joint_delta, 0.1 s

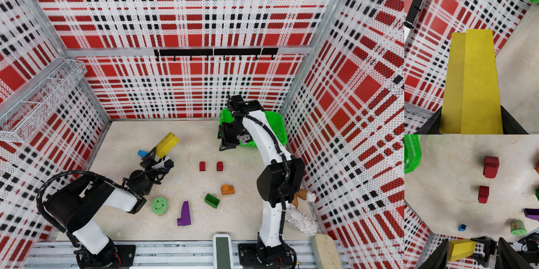R joints 13 116 120 -82 -21 100, 397 -151 203, 10 39 -91, -99 -6 -13, 57. L joints -30 103 23 81 -19 59, 386 141 143, 98 -19 1, -9 -51 -85, 57. Camera -52 -69 805, 64 0 -77, -1 -100 -1

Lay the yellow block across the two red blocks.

R499494492503503499499 L464534558499569643459
